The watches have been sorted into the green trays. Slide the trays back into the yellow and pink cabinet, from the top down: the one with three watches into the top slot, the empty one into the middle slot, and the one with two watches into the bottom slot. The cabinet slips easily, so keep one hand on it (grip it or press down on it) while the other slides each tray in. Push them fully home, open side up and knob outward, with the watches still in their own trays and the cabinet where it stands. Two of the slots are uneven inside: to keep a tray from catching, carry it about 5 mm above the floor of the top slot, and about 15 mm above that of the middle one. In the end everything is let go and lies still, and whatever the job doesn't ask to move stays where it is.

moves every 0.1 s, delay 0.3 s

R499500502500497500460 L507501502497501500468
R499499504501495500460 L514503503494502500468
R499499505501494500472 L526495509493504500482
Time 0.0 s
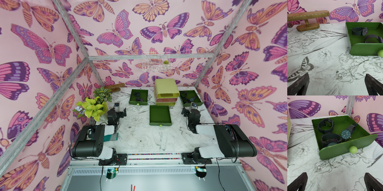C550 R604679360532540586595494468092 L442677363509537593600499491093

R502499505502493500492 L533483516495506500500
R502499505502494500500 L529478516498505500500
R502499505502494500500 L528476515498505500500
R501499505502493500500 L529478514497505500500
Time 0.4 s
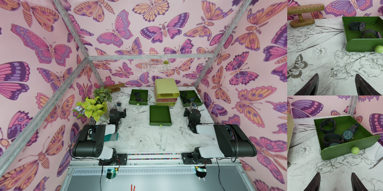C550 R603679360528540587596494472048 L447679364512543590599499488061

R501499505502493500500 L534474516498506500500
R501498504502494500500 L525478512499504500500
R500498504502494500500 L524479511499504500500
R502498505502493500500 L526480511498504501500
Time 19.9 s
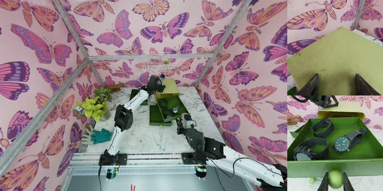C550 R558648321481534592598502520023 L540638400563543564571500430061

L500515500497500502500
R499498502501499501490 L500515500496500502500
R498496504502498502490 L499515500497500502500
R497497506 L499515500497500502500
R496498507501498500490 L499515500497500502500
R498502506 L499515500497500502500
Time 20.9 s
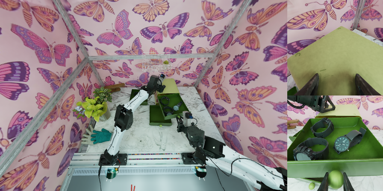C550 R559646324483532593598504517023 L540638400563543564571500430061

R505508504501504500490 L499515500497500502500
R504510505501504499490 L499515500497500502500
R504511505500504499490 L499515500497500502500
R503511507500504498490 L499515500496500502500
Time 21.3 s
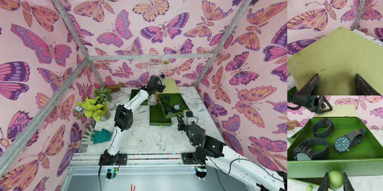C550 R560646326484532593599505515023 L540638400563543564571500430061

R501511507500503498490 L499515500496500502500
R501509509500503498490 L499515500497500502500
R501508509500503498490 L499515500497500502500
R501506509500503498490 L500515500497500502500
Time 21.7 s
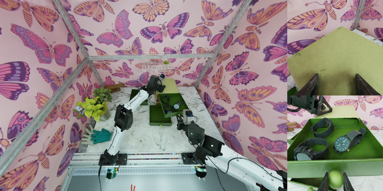C550 R560646327484531594599506514023 L540638400563543564571500430061

R500505508500503498490 L499515500496500502500
R500503508501502498490 L499515500497500502500
R500501507501502498490 L499515500497500502500
R500501508500502498490 L499515500497500502500
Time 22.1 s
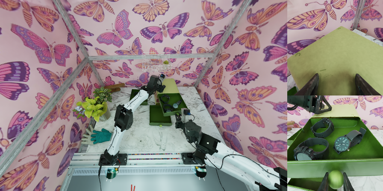C550 R558648330487532594599505513023 L540638400563543564571500430061

R500501506 L499515500496500502500
R501500504 L499515500496500502500
R502498502 L499515500497500502500
R502498501 L500515500497500502500
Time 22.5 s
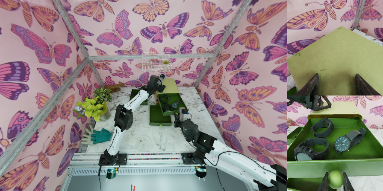C550 R558649332488534593599503511023 L540638400563543564571500430061

R502498501 L500515500497500502500
R502498501 L499515500497500502500
R502498501 L499515500497500502500
R502498501 L499515500497500502500
R502498501 L499515500497500502500
R502499501 L499515500497500502500
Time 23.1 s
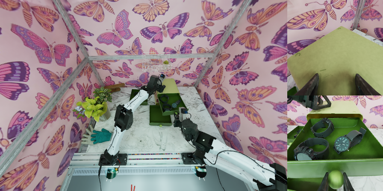C550 R558650333489534593599502511023 L540638400563543564571500430061

R502499500 L499515500497500502500
L499515500496500502500
L499515500497500502500
L499515500497500502500
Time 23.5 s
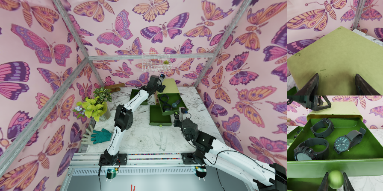C550 R558649333489534593599502511023 L540638400563543564571500430061

L499515500497500502500
L499515500496500502500
L499515500497500502500
L499515500497500502500
L500515500497500502500
R500497504502502501490 L499515500496500502500
R498494507503504502490 L499515500497500502500
R495493512503506502490 L499515500497500502500
R493494516503509501490 L499515500497500502500
R487493520502508501490 L499515500497500502500
R483492522502507501490 L499515500497500502500
R482493528502503501490 L499515500496500502500
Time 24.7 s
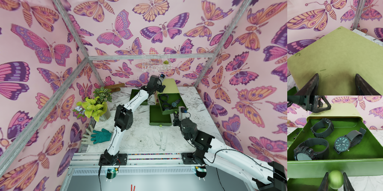C550 R557649335491533594600502509023 L540638400563543564571500430061

R481494532502499502490 L499515500496500502500
R484495538502496502490 L499515500497500502500
R485495542502494502490 L500515500497500502500
R487496545501494502490 L500515500497500502500
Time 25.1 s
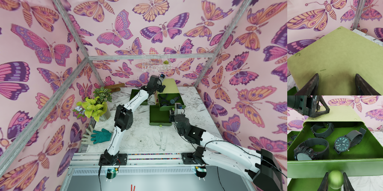C550 R553648342499532595600500501023 L540638400563543564571500430061

R488497545501494502490 L499515500497499502500
R488497532501494501490 L499515500497499502500
R489498528501495501490 L499515500496500502500
R491499526500496501490 L500515500496500502500
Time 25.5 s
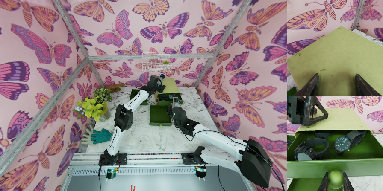C550 R552648355500532595600500500023 L540638400563543564571500430061

R491499523500496501490 L500515500496500502500
R492501521500496501490 L499515500497500502500
R493503518500497501490 L500515500497500502500
R493503516500497501490 L499515500497500502500
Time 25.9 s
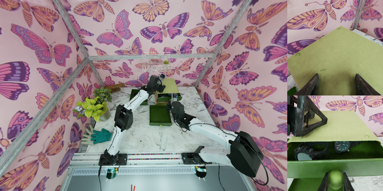C550 R552648364500533595600500500023 L540638400563543564571500430061

R493504515500497501490 L499515500497500502500
R494505514500497501490 L499515500497500502500
R494505512500497501490 L499515500497499502500
R495505512499497501490 L499515501497499502500
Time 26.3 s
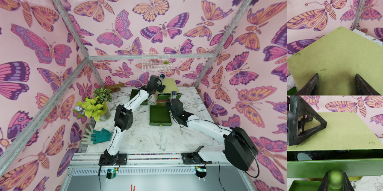C550 R552648369500532595600500500023 L540638400563543564571500430061

R495505511499497501490 L499515500497500502500
R495505510499497501490 L500515500497500502500
R496506510 L500515500497500502500
R497507510499498500490 L500515500497500502500
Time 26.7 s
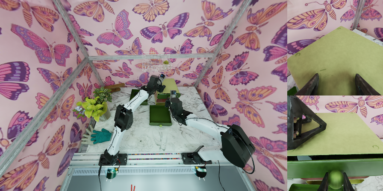C550 R551648371500532595600500499023 L540638400563543564571500430061

R497506509 L500515500497500502500
R496506507 L500515500497500502500
R497505505 L500515500497500502500
R497505505 L500515500497500502500
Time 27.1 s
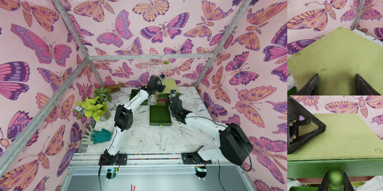C550 R551648373500532595600500500023 L540638400563543564571500430061

R497505504 L500515500497500502500
R496505504 L500515500497500502500
R497504503 L499515500497500502500
R497504502 L500515500497500502500
R497502501 L500515500497500502500
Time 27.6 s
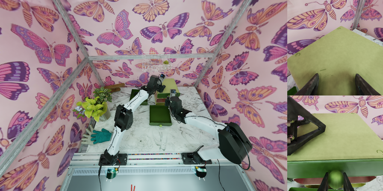C550 R551649374500532595600500500023 L540638400563543564571500430061

R497502501 L499515500497500502500
R497502500 L499515500497500502500
R497501500 L499515500497500502500
R497501500 L499515500497499502500
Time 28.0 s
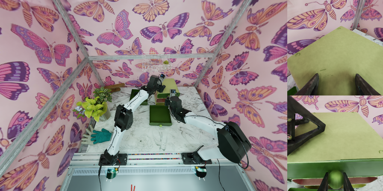C550 R551650375500533594600500500023 L540638400563543564571500430061

R497501500 L499515500497500502500
R497500500 L499515500497500502500
R497500500 L500515500497500502500
R498500500 L499515500497500502500
R498500500 L499515500497499502500
R498500500 L499515500497500502500
R498500500 L499515500497500502500
R498500500 L500515500497500502500
L499515500497500502500
L499515500497500502500
R499499500500500500537 L499515500497500502500
R499500500500500500537 L499515500497500502500
R499500500499500500530 L500515500497500502500
R500505498 L501515500496500502500
R501506498497500499500 L501515499497500502500
R502507498497501499500 L501515499497500502500
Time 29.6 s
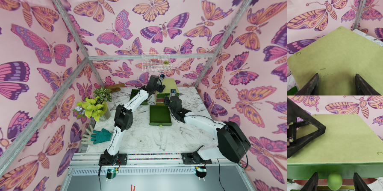C550 R551648375499531595600501500058 L540638400563543565572500430061

R502507498497501499500 L501515499497500502500
R501509488496500498500 L501514499497500502486
R501510479496499498500 L501514499497500502486
R498511468494492496500 L501515499497500502492
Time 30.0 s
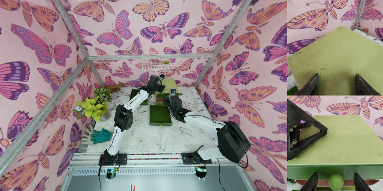C550 R550648375498531595600502501059 L540638400562543565572500431061

R497513458491485495500 L501515500497500502500
R497505461489478493500 L500517499496500502500
R496498468488473492500 L500519498495500503500
R498493481488472492500 L496510498495498503500
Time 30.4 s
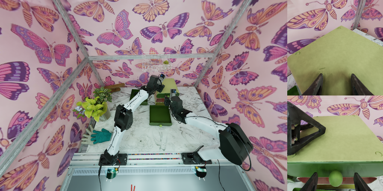C550 R551647373496531595600503503059 L540638400563544565572500430047

R499487492489473492500 L493500498495496503500
R496485502491473494500 L487486494497489502500
R493489507492472494500 L483472491500482499500
R493504513490473494500 L482466480503478497500
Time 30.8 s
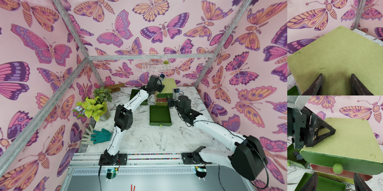C550 R551639368478534591597502523059 L540638400562544564572500430047

R493518516488475493500 L484460472506477495500
R492525510487478494500 L488456474509480493500
R493525508488480494500 L495455473512482491500
R494522509489480495500 L498455472514483490500
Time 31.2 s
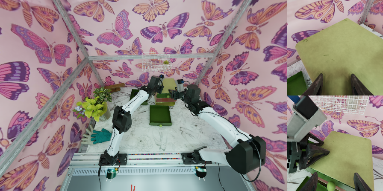C550 R553626376461534586591499541059 L535638394550552569581501441047

R496521511490482496500 L501454471514484488500
R498524511490482497500 L505457468515485487500
R497526508489482497500 L507459468516485486500
R496525507489482497500 L508452470518486482500
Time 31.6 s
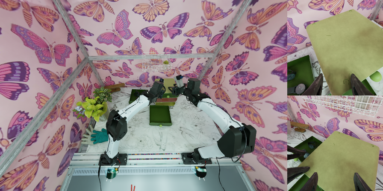C550 R554627385450539577584498555059 L531639381536554576589505455047

R496524506490482497500 L511440473521486478500
R495523497490486498500 L509424491523487474500
R494523490490489499500 L508416506523489472500
R493522484490492499500 L509416515522492471500
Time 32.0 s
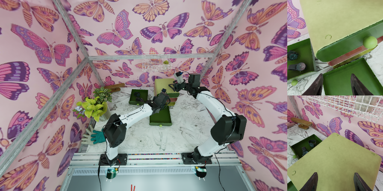C550 R555628393442542570576498565059 L530651365522560577591515462047

R493519486492494500500 L509421516520494473500
R495519488492496500500 L510424515519496474500
R495519489492496500500 L511424514518496474500
R496519490493497500500 L512428514517497475500
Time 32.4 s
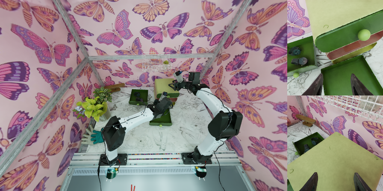C550 R555629395438544564571499570059 L530650361518556581593517467047

R498517499493494499500 L513445500516495478500
R501515508494492499500 L514466487514493482500
R503510515496491499500 L512491475511492487500
R506502515500492500500 L513511466508493490500
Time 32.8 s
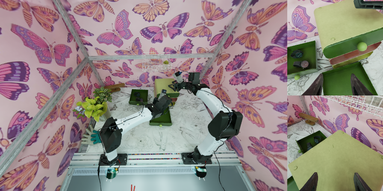C550 R554631393435546561569501572059 L530640362520549585595509472047

R505495512501491500500 L510519466507492491500
R503492510503493501500 L506519469507491490500
R503492510503495501500 L504516471507491489500
R504496508502498500500 L504515471507491489500
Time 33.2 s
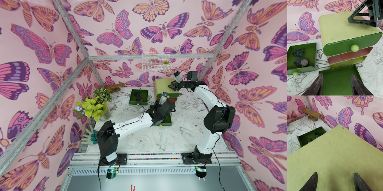C550 R555636398431549553563504577059 L531639353518542589597506478047

R503496507 L504507481507493489500
R502496505 L505510481506493489500
R502496502 L504516479505493490500
R502496502 L505525473505493491500
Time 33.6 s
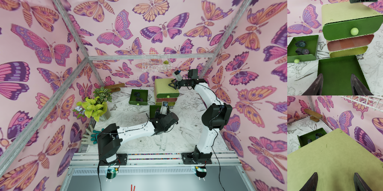C550 R556634401429548551560503580059 L531647342512539591599506485047

R502496502 L506522479504495493500
R501497502 L504529480503495495500
L503537480502495496500
L503547475502495498500
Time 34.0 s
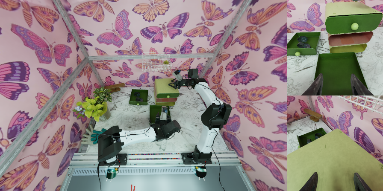C550 R556634402429548551559502580059 L531650334509535593600501490047

L504553471501496499500
L503553472501496499500
L501550475501496498500
L500547479501497499500
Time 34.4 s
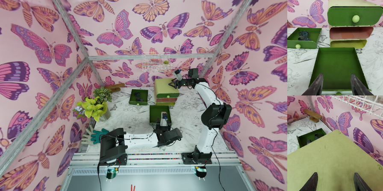C550 R557634402429548552559502580059 L531657327506533594600498494047

L500543483
L500539486
L500534488501498500500
L501530490
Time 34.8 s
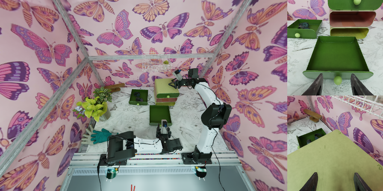C550 R557634402429548552559502580059 L531669319504534594600497496047

L502528492501500502500
L504524493
L505521494502501502500
L505521494501501503500
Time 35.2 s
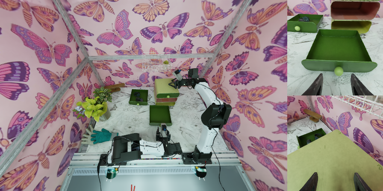C550 R557634402429548552559502580059 L531676316503534594600497498047

L506522494501502503500
L506522494501502503500
L507518495
L507516496
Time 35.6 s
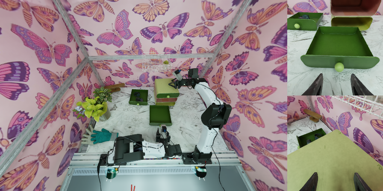C550 R557634402429548552559502580059 L531679315502534594600499498047

L506514497
L506513497
L506513498
L506513497
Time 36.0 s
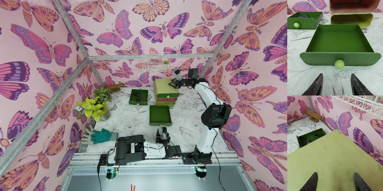C550 R557634402429548552559502580059 L531680314502534594600501497047

L505511498
L504506499
L502501500
hold
hold
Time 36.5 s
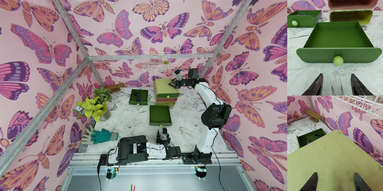C550 R557634402429548552559502580059 L532684313503534594600501496047

hold
hold
hold
R500505502 L499503503
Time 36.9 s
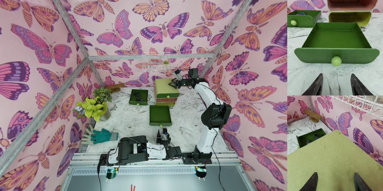C550 R557633402429548552559502580059 L533683314504533594600499497047

R499510505 L499505507
R499516507 L499509512
R498520508 L499512516
R498522506 L499514520
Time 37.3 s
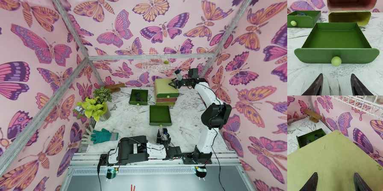C550 R557633402429547552559501580059 L533683314504533594600500496047

R498522504 L500512520
R498519501 L501509515
R498518500 L502508512
R498516499 L503508511
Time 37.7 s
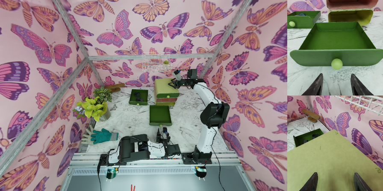C550 R557636405429546553559500580059 L533686317503532595600502496047

R498517498 L502510511497501500500
R498516497 L501510511497501500500
R498516497497500500500 L501510511497501500500
R498515497 L501509511497502499500
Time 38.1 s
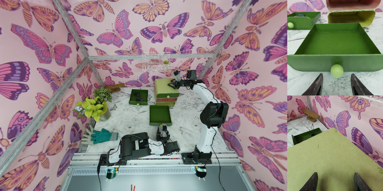C550 R557638406429546553559499580059 L533687321502531595600502497047

R498515497497500500500 L501509510497502499500
R499515496496500500500 L501508507497502499500
R499515496495501500500 L502507504497502498500
R499515495495501499500 L502506502497501498500
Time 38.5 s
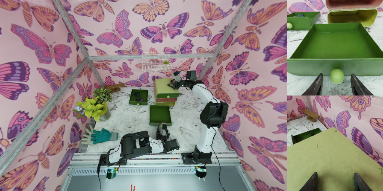C550 R556639406428545553559498581059 L533688324502531595600503497047

R499516495495501499500 L501506502497501498500
R500515495495501499500 L501506502497501499500
R500515495494501499500 L501506502497501499500
R502515495494502498500 L500505502497501499500
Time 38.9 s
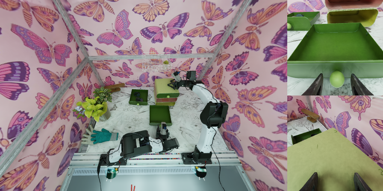C550 R556639406428544553559498581059 L533688325503531595600503496047

R502515495494502498500 L500504502
R502513496494502498500 L500502501
R503513496494501498500
R503513496494501498500
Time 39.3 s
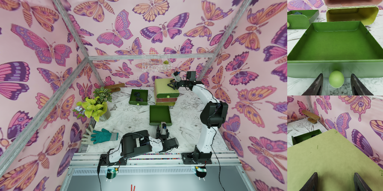C550 R556639406427543554558498581059 L533690325503533595600503496047

R502512496494501498500
R502512496494501498500
R502512496494501498500
R502512496494501498500
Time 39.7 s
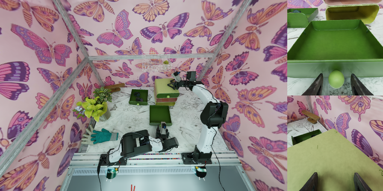C550 R556639406427543554559498581059 L533690325504534594600502495047

R502512496494501498500
R502512496494501498500
R502512496494501498500
R502512496494501498500
R502512496494501498500 L500499500500500500460
R502513496494501498500 L500499500500500500460
R502513496494501498500 L500499500500500500475
R502512496494501498500 L500499500500500500478
R502513496494501498500 L500499500500500500478
R502512496494501498500 L500499500500500500478
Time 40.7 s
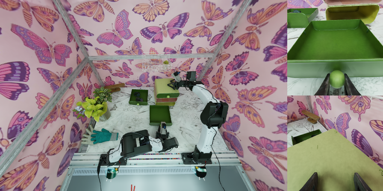C550 R556639406427543554559498581059 L533690325504534594600502495023

R502512496494501498500 L497497496501499501490
R502512496494501498500 L494495493502498502490
R502512496494501498500 L494489486502499504490
R502512496494501498500 L496482481502501504490
R502512496494501498500 L508469475500505506490
R502512496494501498500 L518458473500508506490
R502512496494501498500 L531446479500509502490
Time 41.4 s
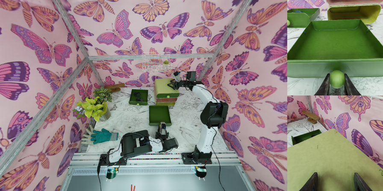C550 R556639406427543554559498581059 L532690324503533594600503496024

R502512496494501498500 L539439485500509498490
R502513496494501498500 L538440495501507496490
R502512496494501498500 L534444501501505496490
R502512496494501498500 L524453504502503495490
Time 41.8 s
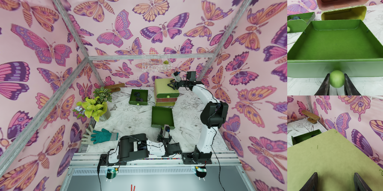C550 R556639406427543554559498581059 L537683317508535593599510488024

R502513496494501498500 L518459507502501493490
R502512496494501498500 L510468506502500494490
R502512496494501498500 L507472504502500494490
R502512496494501498500 L505474503502499494490
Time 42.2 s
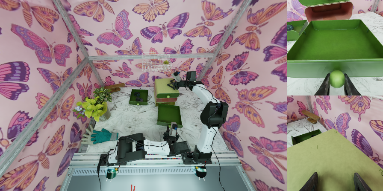C550 R556639406427543554559498581059 L547671317514535593598507483024

R502512496494501498500 L505475502502499494490
R502512496494501498500 L505475502502499494490
R502512496494501498500 L505475502502499493490
R502512496494501498500 L504478502502499494490
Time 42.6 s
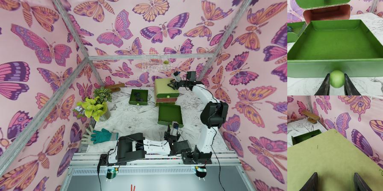C550 R556639406427543554559498581059 L548670317514535592598507482024

R502512496494501498500 L502483501502499495490
R502512496494501498500 L501490501501499497490
R502512496494501498500 L499496501
R502512496494501498500
